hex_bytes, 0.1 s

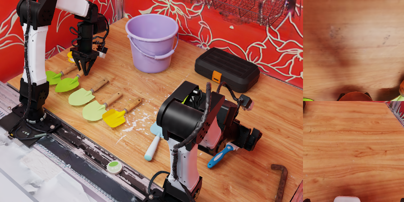R 304 788 771, 70 44 57, 67 -13 -73, 92. L -262 814 1111, -11 96 -27, 79 -9 -61, 21. Camera 856, 0 66 75, 100 -1 0

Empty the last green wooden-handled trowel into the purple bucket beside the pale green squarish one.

8008008008008008000008077F982280C8007F3E39
